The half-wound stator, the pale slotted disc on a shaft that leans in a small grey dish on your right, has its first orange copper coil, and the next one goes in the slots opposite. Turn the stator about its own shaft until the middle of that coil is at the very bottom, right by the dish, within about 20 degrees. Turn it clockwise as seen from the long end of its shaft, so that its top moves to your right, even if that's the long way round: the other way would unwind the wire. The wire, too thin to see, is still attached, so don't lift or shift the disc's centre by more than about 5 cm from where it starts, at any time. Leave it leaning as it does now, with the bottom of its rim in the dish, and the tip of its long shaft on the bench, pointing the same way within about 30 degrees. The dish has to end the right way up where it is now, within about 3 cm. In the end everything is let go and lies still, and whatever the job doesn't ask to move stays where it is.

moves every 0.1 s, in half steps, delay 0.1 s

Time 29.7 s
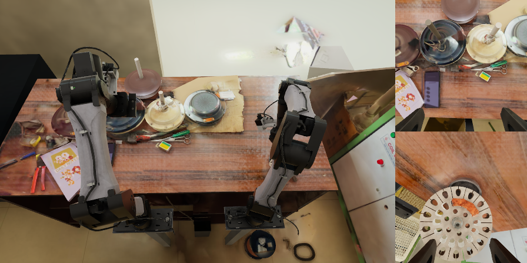C559 R579694353516594470566513574068 L436644360498587548600501502092

R486478507512496512500
R489500499500498509500
R492506498497498507500
R495506497
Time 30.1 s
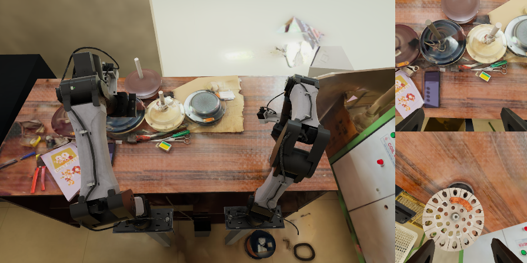C559 R578689355512597480564508576070 L436644360498587548600501502092

R497504496
R497504496
R497504496
R497504496
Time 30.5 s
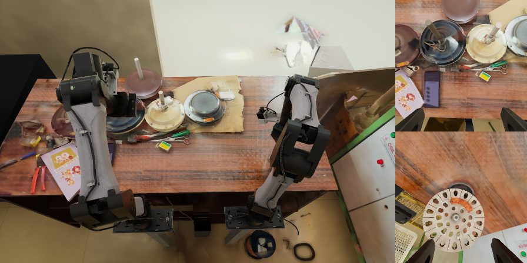C559 R578689355512597480564508577070 L436644360498587548600501502092

R497504496
R497504496
R497504496
R497504496
R498506495
R498506495
R500506496
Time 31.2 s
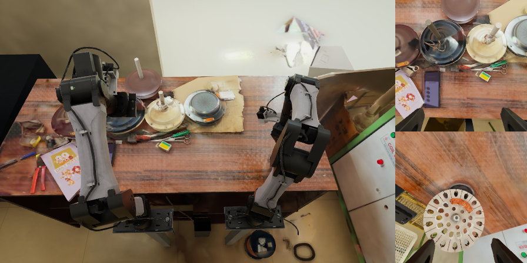C559 R577689355511597480564508577070 L436644360498587548600501502092

R500506496
R499504497
R499506497
R499504497
R499504497
R499504497
R499504497
R499506497
R499504497
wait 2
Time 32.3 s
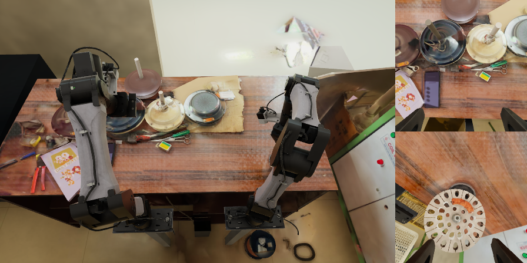C559 R577689355511597479564510576070 L436644360498587548600501502092

done
